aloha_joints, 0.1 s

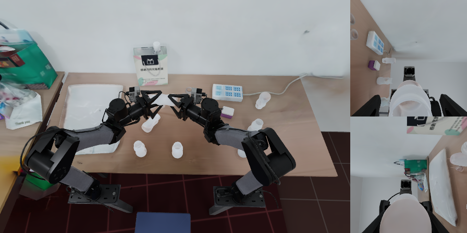R joints 30 90 38 50 -27 89, 344 -18 232, 54 84 -2, -3 -1 -100, 52. L joints -29 89 37 52 26 -91, 349 35 234, 57 -82 -2, 2 -1 100, 82. Camera -134 -46 914, 51 1 -86, 2 -100 -1
[-0.503, 1.552, 0.640, 0.913, 0.455, -1.590, 0.89, 0.519, 1.566, 0.672, 0.875, -0.478, 1.560, 0.57]

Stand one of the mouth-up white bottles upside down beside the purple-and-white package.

[-0.485, 1.500, 0.596, 0.893, 0.482, -1.567, 0.89, 0.487, 1.505, 0.623, 0.853, -0.512, 1.549, 0.52]
